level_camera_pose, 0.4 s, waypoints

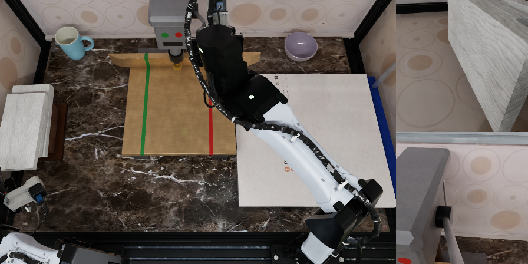R 24 529 466, -9 27 96, 100 0 9, 32. L -507 757 199, -23 30 93, 7 95 -29, 61. Camera 942, -1 92 39, 100 1 0
R506632367491527596600500509032 L373689300477530593507595471061

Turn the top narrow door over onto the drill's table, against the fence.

R506632367491527596600500509000 L369696300479515597493598484060
